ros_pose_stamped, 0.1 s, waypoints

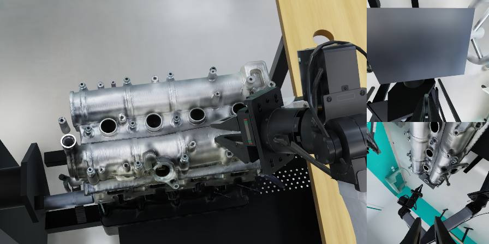R 284 -65 369, 31 68 -66, -75 -25 -61, 19. L 358 446 162, 18 -1 -98, 98 7 18, 5. Camera 0 2 987, 44 -2 -90, -1 -100 1
right_pose: {position: {x: 0.2840, y: -0.0653, z: 0.3692}, orientation: {x: -0.789, y: 0.456, z: 0.040, w: 0.409}}
right_gripper: {position: 0.0194}
left_pose: {position: {x: 0.3582, y: 0.4456, z: 0.1617}, orientation: {x: 0.679, y: 0.728, z: 0.058, w: 0.067}}
left_gripper: {position: 0.0054}

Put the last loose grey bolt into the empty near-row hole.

right_pose: {position: {x: 0.2861, y: -0.0613, z: 0.3672}, orientation: {x: -0.849, y: 0.362, z: -0.030, w: 0.384}}
right_gripper: {position: 0.0201}
left_pose: {position: {x: 0.3476, y: 0.3857, z: 0.2217}, orientation: {x: 0.673, y: 0.726, z: 0.072, w: 0.125}}
left_gripper: {position: 0.0000}
